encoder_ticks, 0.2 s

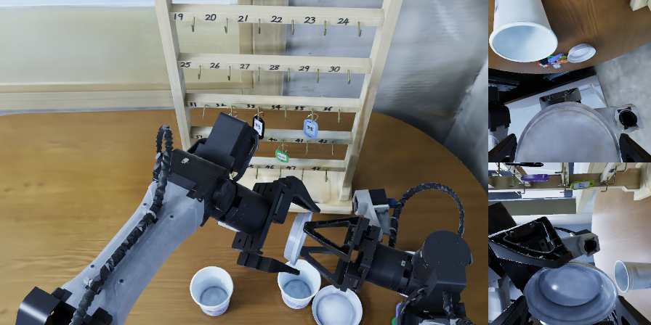R joints -2 91 28 61 -72 89, 322 -82 185, 35 94 -1, -3 -1 -100, 80. L joints -26 110 95 -55 48 -98, 327 -70 184, -12 -77 -63, 91 -34 23, 93. Camera -2 -2 947, 51 2 -86, 1 -100 -2
2024,3083,2367,2742,1233,3064,80,1753,3298,3124,1425,2595,927,93

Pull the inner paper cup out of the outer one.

2024,3083,2367,2742,1233,3064,75,1753,3298,3124,1426,2594,927,91
